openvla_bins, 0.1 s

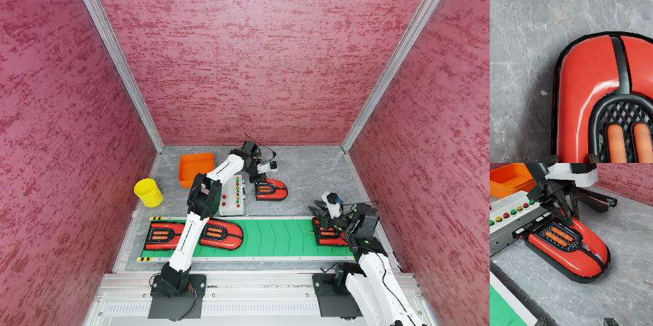R 278 172 793, -61 -36 70, 76 -51 40, 34. L 100 82 997, 62 47 62, 2 78 -62, 18. Camera 892, 1 -64 -77

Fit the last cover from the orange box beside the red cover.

128 128 128 128 128 128 95 128 127 128 128 128 128 13
